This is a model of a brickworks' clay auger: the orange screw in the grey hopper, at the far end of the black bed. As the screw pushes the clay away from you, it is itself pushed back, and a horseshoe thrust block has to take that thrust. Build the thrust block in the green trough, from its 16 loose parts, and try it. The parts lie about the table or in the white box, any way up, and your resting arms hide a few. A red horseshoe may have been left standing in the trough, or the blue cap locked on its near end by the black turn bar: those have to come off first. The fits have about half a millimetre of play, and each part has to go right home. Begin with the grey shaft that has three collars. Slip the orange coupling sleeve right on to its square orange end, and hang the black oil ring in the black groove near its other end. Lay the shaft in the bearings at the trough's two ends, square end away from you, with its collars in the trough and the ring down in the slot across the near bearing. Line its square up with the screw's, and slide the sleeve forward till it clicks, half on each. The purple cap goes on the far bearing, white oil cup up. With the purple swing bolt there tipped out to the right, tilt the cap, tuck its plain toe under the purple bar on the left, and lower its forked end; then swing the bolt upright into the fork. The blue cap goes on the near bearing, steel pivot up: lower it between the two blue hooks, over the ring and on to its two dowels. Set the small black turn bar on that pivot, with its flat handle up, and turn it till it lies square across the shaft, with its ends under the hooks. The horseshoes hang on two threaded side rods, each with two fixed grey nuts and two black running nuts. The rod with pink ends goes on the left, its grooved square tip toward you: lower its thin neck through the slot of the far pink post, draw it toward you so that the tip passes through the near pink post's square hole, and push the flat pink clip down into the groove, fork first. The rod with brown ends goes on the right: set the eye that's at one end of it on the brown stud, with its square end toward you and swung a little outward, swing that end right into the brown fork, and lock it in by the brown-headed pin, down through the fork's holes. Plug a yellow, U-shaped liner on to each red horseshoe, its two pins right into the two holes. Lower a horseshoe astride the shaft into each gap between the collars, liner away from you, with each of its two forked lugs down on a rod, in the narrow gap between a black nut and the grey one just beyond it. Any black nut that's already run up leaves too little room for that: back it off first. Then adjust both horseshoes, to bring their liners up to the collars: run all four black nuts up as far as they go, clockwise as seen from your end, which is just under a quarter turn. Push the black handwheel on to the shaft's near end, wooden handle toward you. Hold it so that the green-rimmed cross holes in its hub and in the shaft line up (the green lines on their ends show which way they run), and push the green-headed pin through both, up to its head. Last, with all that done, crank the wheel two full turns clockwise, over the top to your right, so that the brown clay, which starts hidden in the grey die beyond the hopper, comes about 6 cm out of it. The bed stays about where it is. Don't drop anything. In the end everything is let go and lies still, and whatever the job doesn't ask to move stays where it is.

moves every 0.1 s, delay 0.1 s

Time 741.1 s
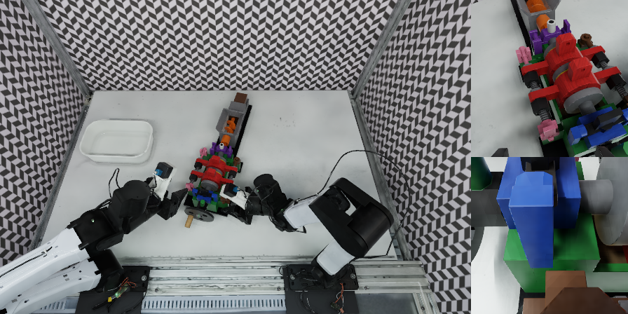C559 R488713335416550522526500597029 L458679337548550572583501444055

hold
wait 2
R505498495499498501500
R510496490499497501500
R513495490499497500500
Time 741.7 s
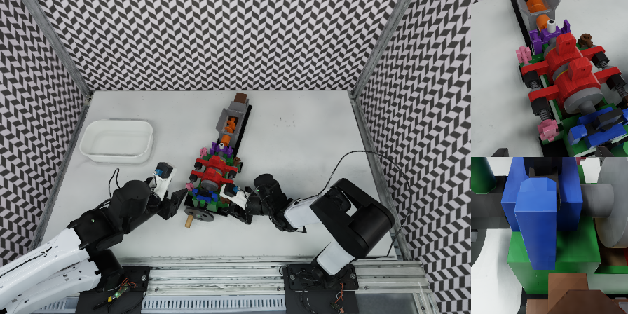C559 R489710334415548521524499597029 L458679337548550572583501444055

R516499489
R517503489497498498500
R518505489496499497500
R519504488496499497500
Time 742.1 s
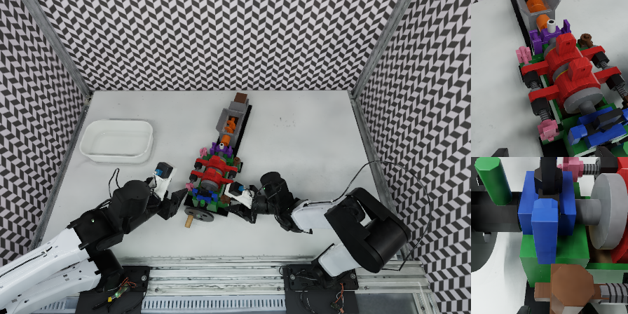C559 R493707334414547521524498597029 L458679337548550572583501444055

R518504488497499497500
R517505488497499497500
R513509489496499497500
R515508493496500497500
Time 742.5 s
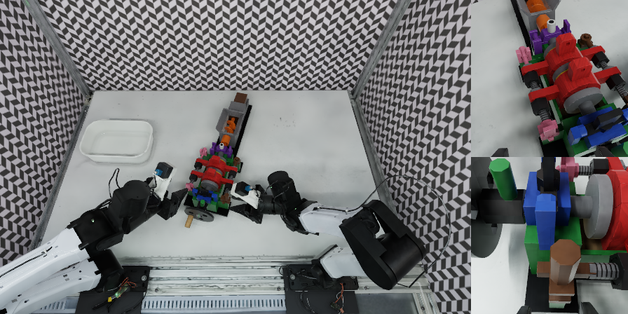C559 R496704333414547522523498597029 L458679337548550572583501444055

R517505496496502497500
R515505496497502497500
R509506494497500498500
R506511492496499498500
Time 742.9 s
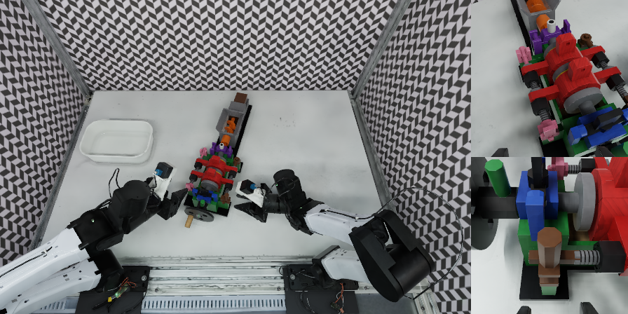C559 R499702334415547524525497597029 L458679337548550572583501444055

R505512493496499498500
R504511494496500498500
R504511494496500498500
R504510495497500498500
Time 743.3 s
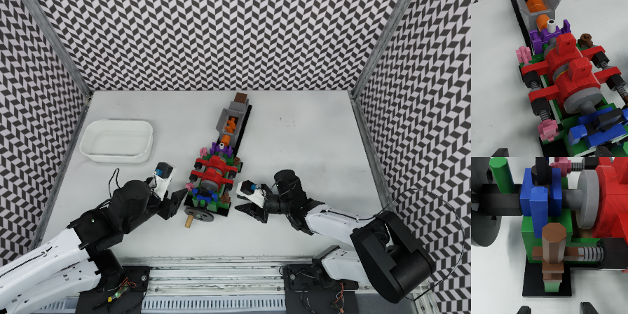C559 R500704332415548522525499597029 L458679337548550572583501444055

R503507497
R502505499
R500502500
hold
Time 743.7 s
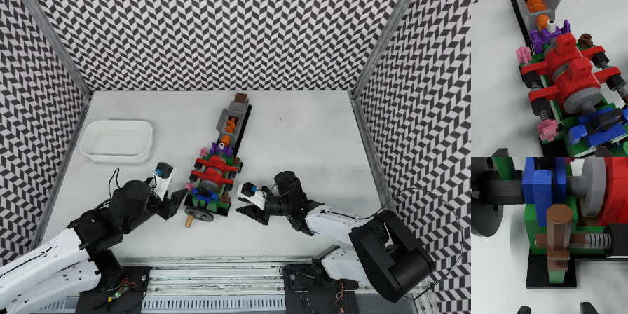C559 R501705332416550522525500597029 L458679337548550572583501444055

hold
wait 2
R501477492502504500500
R502456484504507500500
R507437478506512500500
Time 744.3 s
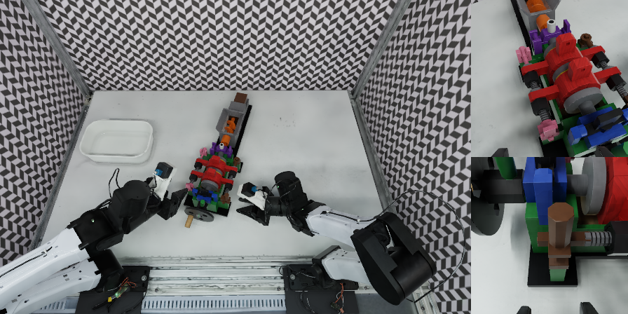C559 R501700330416548524526497597029 L458679337548550572583501444055

R513437476503516499500
R521447487499523496500
R527454497497529493500
R528474520498531492500
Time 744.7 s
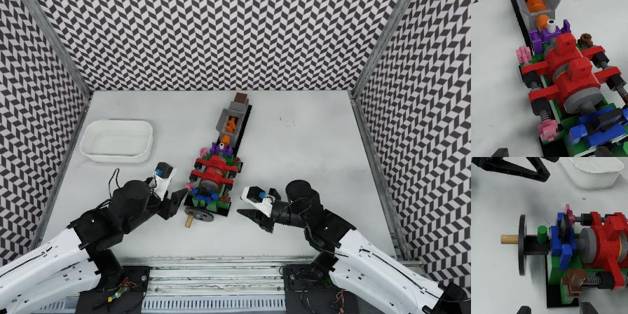C559 R502675321416540537536489593029 L458679337548550572583501444055

R528491538500531491500
R527502547501529492500
R521505543502522495500
R514498534504515499500
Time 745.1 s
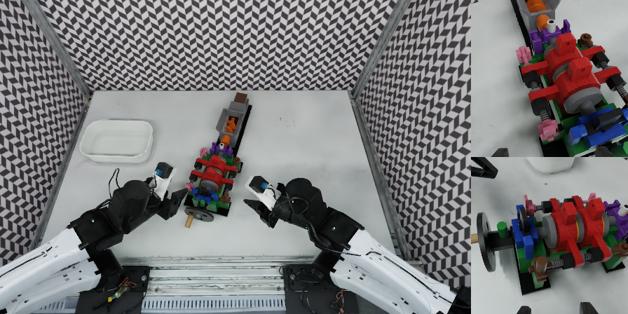C559 R508678330432550553555487583029 L458679337548550572583501444055

R508493528506511502500
R504491523507507503500
R503493520507506503500
R503494518506505502500
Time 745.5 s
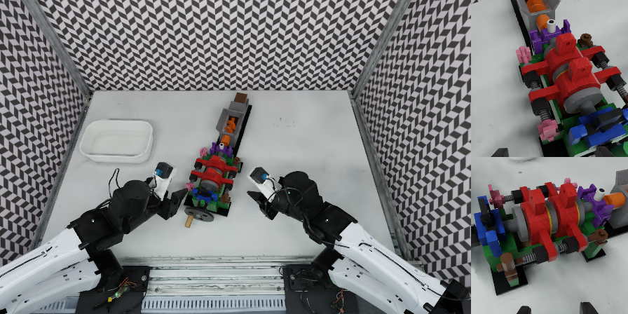C559 R511681337437551559561486578029 L458679337548550572583501444055

R503494516506505502500
R502493515506504502500
R502494514506504502500
R502494514505504502500
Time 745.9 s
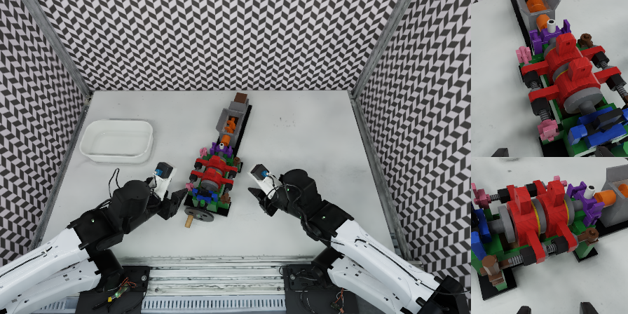C559 R511682339438551560563485576029 L458679337548550572583501444055

R501492511505503502500
R501490509505503502500
R500490507505502502500
R501490506505502502500
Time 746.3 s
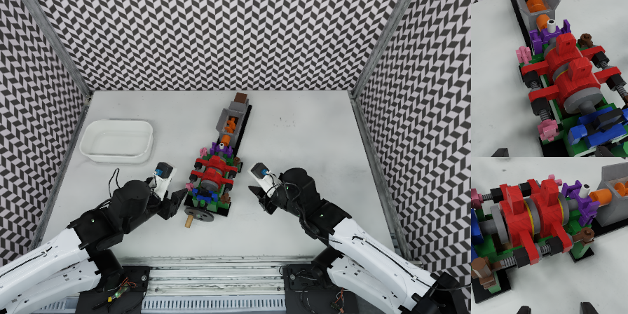C559 R511682341439550561563485576029 L458679337548550572583501444055

R501491506505502502500
R501491506504502502500
R501492505504502501500
R501493504503502501500
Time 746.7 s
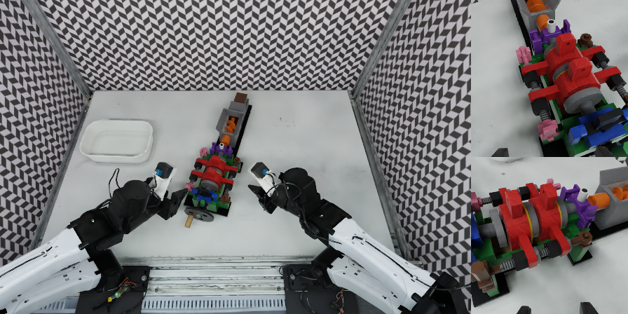C559 R511681341439549562564484575029 L458679337548550572583501444055

R501495503
R501496502
R501497501
hold
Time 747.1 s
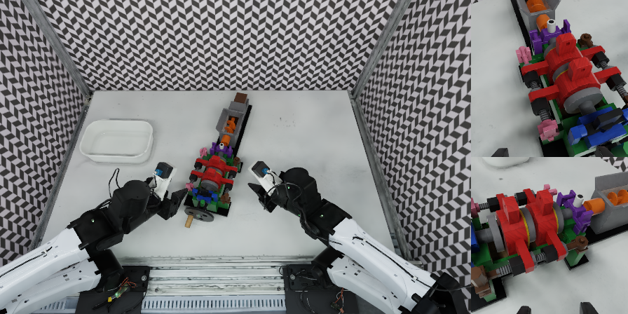C559 R511680342439547564564483575029 L458679337548550572583501444055

hold
hold
hold
hold
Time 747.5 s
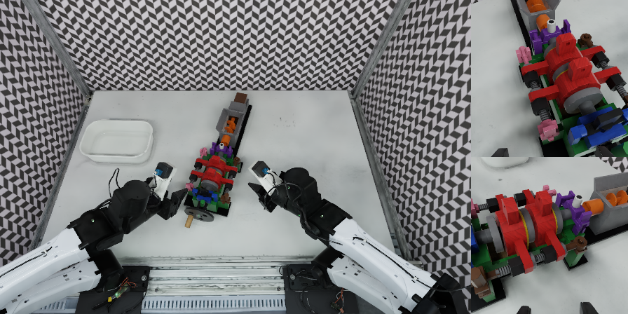C559 R511680342439547564565483574029 L458679337548550572583501444055

hold
hold
hold
hold
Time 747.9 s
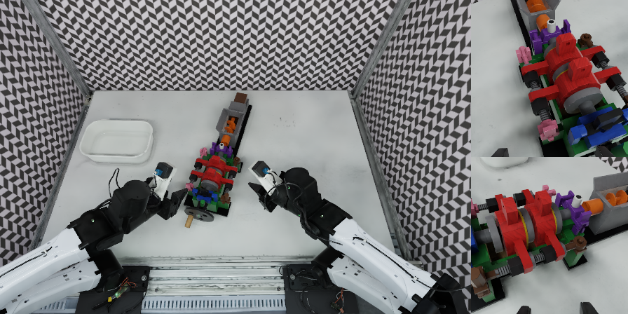C559 R511680342439547564565483574029 L458679337548550572583501444055

hold
hold
hold
hold
